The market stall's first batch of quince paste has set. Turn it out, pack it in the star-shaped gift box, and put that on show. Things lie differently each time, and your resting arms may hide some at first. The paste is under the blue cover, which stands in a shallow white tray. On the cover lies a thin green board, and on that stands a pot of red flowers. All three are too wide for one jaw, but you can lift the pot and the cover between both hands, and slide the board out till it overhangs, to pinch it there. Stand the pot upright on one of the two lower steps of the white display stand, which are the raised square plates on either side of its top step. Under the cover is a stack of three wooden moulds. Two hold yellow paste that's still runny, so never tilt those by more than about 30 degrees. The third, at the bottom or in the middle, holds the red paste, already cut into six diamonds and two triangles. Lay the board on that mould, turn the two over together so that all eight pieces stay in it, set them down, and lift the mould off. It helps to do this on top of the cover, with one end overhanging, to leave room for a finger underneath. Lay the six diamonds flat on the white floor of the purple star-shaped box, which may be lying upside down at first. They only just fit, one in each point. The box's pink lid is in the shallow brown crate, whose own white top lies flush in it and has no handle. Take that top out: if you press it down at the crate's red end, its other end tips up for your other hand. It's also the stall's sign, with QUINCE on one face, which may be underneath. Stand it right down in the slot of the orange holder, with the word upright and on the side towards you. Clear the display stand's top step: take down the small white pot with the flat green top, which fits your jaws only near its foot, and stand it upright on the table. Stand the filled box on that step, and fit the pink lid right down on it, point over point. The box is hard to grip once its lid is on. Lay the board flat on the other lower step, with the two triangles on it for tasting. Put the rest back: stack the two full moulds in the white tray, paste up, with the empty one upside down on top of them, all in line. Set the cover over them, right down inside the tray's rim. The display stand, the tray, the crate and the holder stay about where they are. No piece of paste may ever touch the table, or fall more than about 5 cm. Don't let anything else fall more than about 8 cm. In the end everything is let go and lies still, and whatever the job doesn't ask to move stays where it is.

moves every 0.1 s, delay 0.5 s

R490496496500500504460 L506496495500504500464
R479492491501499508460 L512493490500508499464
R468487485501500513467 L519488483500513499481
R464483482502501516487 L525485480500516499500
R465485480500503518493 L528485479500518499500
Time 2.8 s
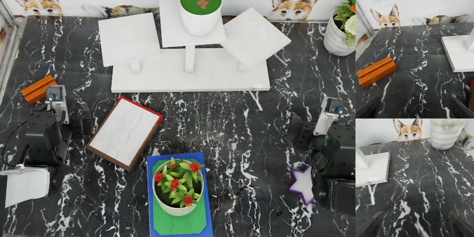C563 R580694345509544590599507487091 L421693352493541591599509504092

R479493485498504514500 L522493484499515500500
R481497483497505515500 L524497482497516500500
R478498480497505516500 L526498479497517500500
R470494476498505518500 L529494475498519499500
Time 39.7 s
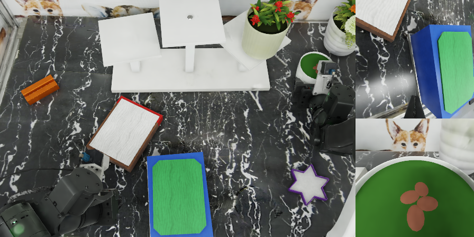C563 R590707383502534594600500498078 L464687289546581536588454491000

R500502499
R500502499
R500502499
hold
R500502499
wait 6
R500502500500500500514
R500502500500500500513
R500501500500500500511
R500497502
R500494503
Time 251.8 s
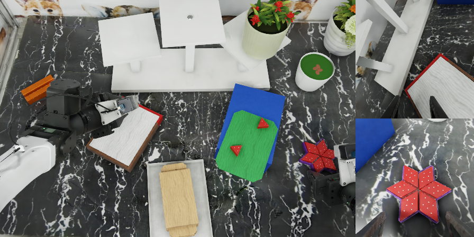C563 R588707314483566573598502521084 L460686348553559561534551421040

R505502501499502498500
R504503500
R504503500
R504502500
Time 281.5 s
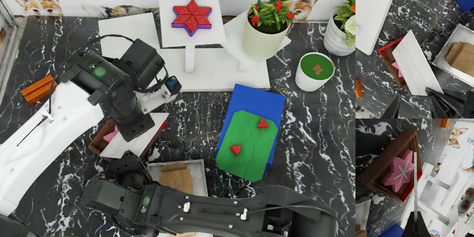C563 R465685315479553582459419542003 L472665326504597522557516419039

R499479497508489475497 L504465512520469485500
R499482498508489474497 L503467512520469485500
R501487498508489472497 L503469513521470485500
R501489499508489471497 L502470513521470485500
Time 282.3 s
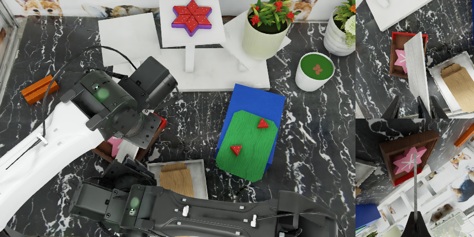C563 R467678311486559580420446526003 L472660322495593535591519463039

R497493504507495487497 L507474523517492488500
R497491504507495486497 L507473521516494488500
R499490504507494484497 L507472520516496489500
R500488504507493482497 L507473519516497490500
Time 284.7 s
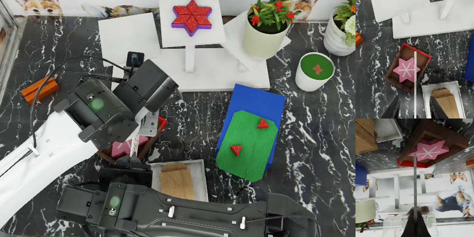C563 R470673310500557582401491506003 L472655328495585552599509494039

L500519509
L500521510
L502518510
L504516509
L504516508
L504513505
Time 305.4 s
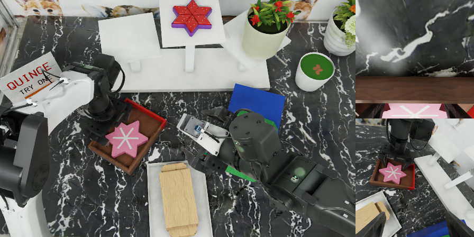C563 R502662320438552559548467581083 L450709338511599493551500586080

L505499501
L505502501
L505503501
L505504501
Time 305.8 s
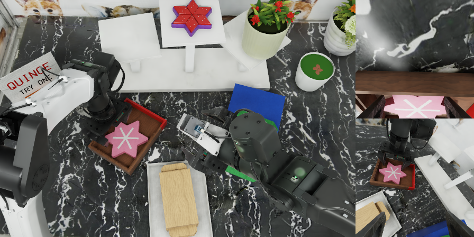C563 R502662320438552559548467581083 L450708338511599491551502586080

L505503501
L505501501
L505499501
L505499500
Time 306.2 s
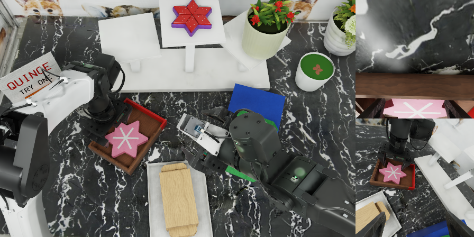C563 R502662320438552559548467581083 L450709338511599492551501586080

L505499500
L505499500
L504499500
L502499500
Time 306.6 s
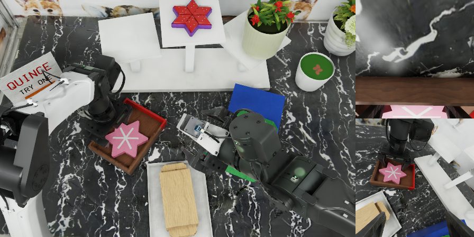C563 R502662320438552559548467581083 L451710338511599493551500586080

hold
hold
hold
L500487501
L500476501
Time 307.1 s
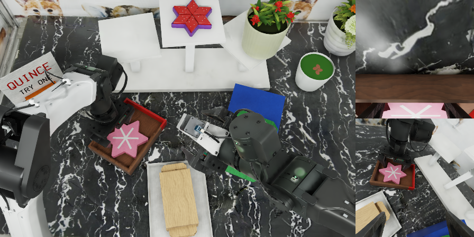C563 R502662320438552559548467581083 L452710338511599493553500585080

L498475503
L496477505501499499500
L496488503
L497496501
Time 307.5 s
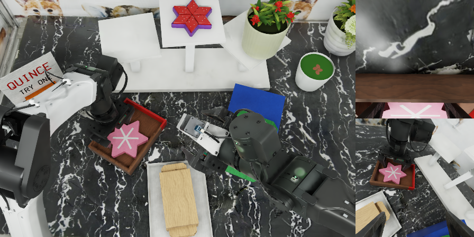C563 R502662320438552559548467581083 L452710338511599493552500586080

L497499501
L497499501
L497502501
L497505501
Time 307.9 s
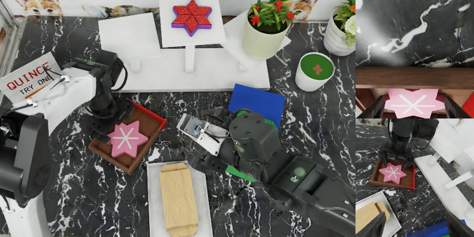C563 R502662320438552559548467581083 L452707339511599493552501586080

L497507501
L497509500
L497507500
L497505500
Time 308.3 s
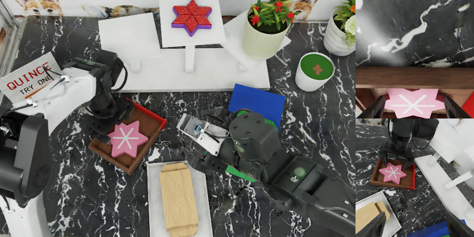C563 R502662320438552559548467581083 L452707339511599493552500586080

L498503501
L497503500
L497503500
L497503500
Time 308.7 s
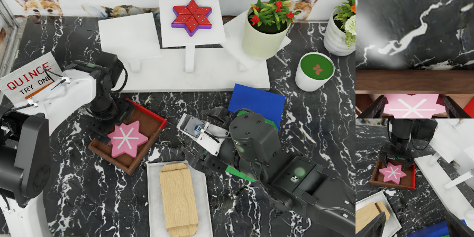C563 R502662320438552559548467581083 L452709339511599494552500586080

L497503499
L498502499
hold
hold
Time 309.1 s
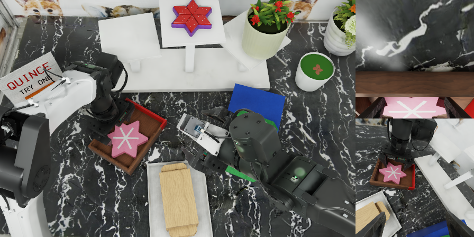C563 R502662320438552559548467581083 L452709339511599494552499586080

hold
hold
L501499500500501500472
L501499500500500500472
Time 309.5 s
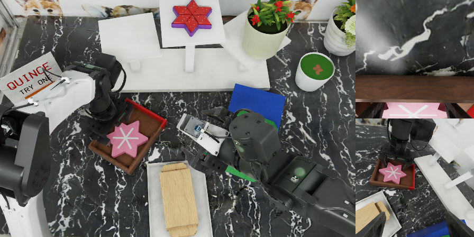C563 R502662320438552559548467581083 L451710339511599494551500586080

L500499500500500500485
L501499500500500500488
L501499500500500500488
L500500500500500500488
R494504505 L500489500
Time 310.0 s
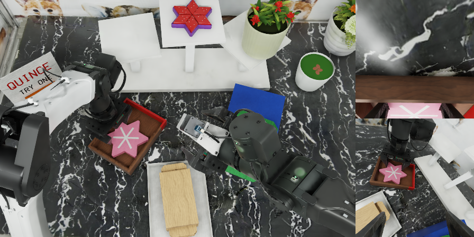C563 R502662320438552559548467581083 L451710339511599494551500586066

R488508510 L500478500
R483512514 L504466500501500499490
R480508516 L509457502503501498490
R484497512503500503500 L519452502507501495490
R489488508504500504500 L527449502509500492490
R492481506505500505500 L529453501510500491490
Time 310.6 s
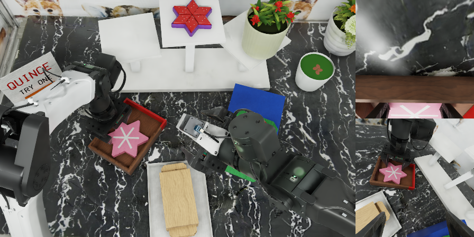C563 R502665321438554558548467581083 L451709338511599492551501586065

R493481505505500504500 L533454503510499488490
R494483504504500504500 L535456504511498487490
R495484503504500503500 L536456506511498486490
R496486503503500503500 L530461507510499488490
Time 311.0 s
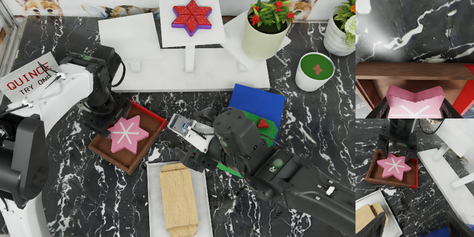C563 R499672324440557556547468582083 L453702340512599494552499586065

R497490502 L527463509510499489490
R498494500 L524466509510499489490
R500497499 L524467508510499490490
R500499499 L523466507510499490490
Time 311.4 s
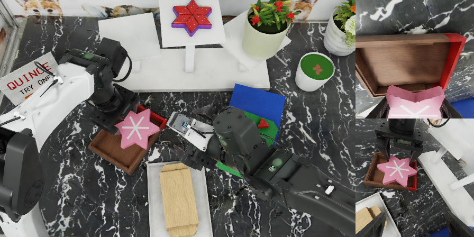C563 R498670324439555558548467582083 L461693339521598501552489585065

L521467508509499491490
L518469508509499491490
L517470508509499492490
L516471507508500492490
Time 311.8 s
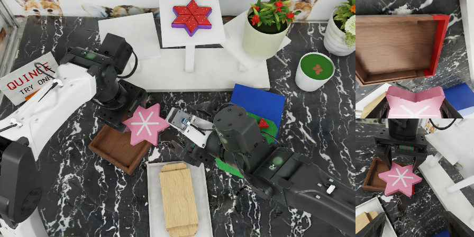C563 R497667326438552559549466581083 L468687340528596505551481584065

L517471506508500492490
L516471506508500492490
L514473506508499493490
L511474506507499494490
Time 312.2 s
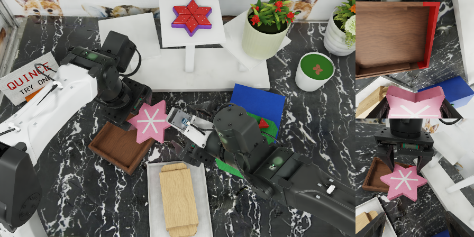C563 R497667326438552559549466581083 L471685340532595507550477583065

L510475506507499495490
L509476505507500495490
L509477505507500495490
L509478504506500495490
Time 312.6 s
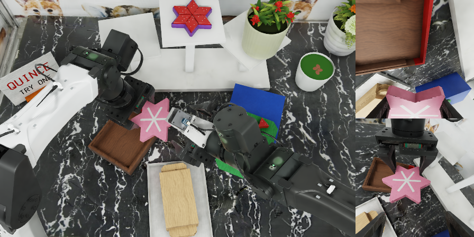C563 R497667325438552559549466581083 L473683340535593508550474583065

L508480504506500496490
L506486504504500497490
L502495502
hold
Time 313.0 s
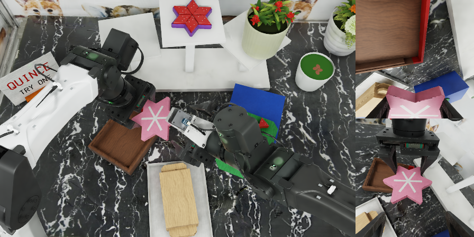C563 R497667325438552559549466581083 L474682340535593509549473583065

L500503500
L499503500
L499503500
L499503500
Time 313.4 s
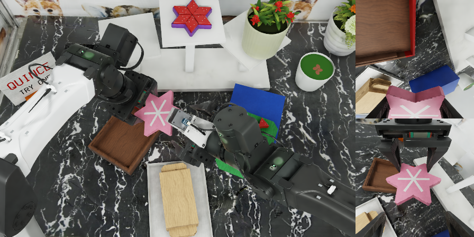C563 R497667325438552559549466581083 L476676341539591514548467581065

L499503500
L499503500
L499502500
L499502500
L500502500
L500502500
L500502500
L500502500
L500502500
L500502500
L499502500
R492504504
R486508507
R485508508
R486511511501501500500
R488509512
R488507513502502502500
R489504511
R490504511
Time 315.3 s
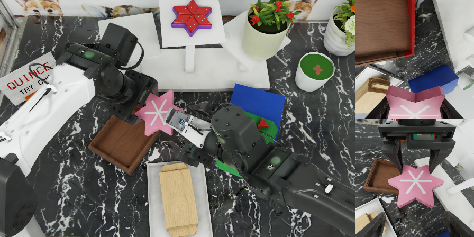C563 R495667325438553558548466581083 L476676341539591514548467581065

R491503511
R490505511
R491507511
R492507510
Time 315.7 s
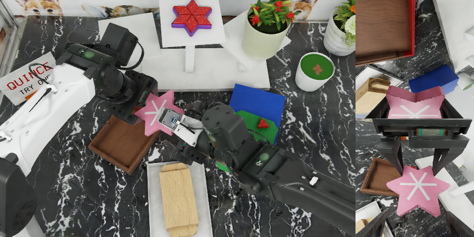C563 R492671328439553558548466581083 L476677341539591514548467581065

R494505508
R496503507
R496502506
R497503506
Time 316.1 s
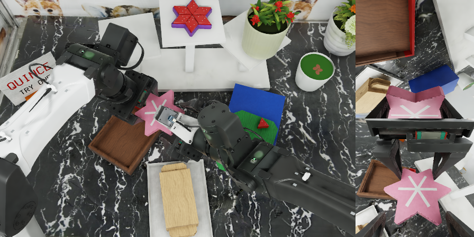C563 R491671329438552559548466581083 L476677341539591514548467581065

R498503505
R499503503
R500501502
hold
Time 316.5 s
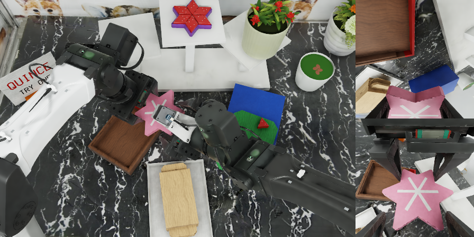C563 R490672330438552559548466581083 L476677341539591514548467581065

hold
hold
hold
R500501500499500499466
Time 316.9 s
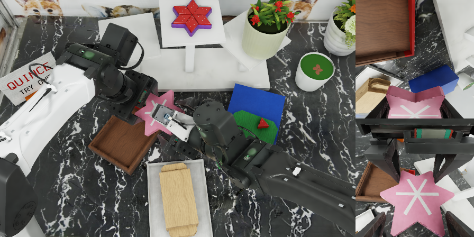C563 R489673331438551559548465580083 L476677341539591514548467581065

R500501499499500499466
R501501500499500499481
R500501499499500500486
R500501499499500500486
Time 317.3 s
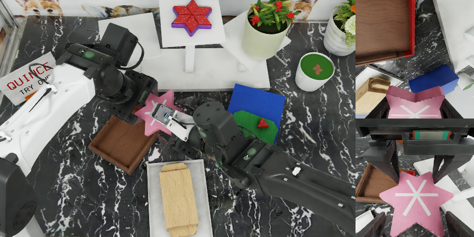C563 R489672331438551560549466580083 L476677341539591514548467581065

R500501498499500500486
hold
hold
hold
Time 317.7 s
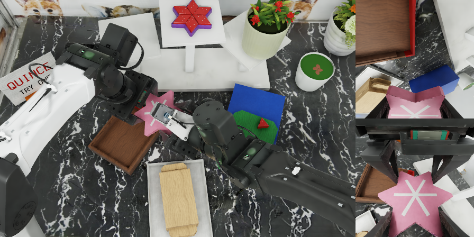C563 R489672332438551560549465580065 L476677341539591514548467581065

hold
L500500500501500500521
L500500500501500500521
L500500500500500500516
hold
R499498501
R499498501
R499498501
R499498501
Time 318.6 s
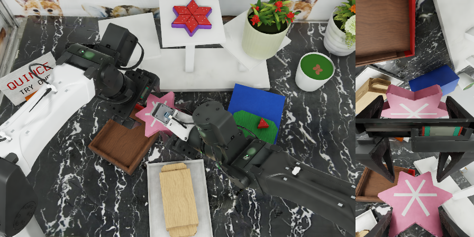C563 R489673331439552560550467580065 L476677341539591514548467581084

R499498501
R499498501
R499498501
R499498500
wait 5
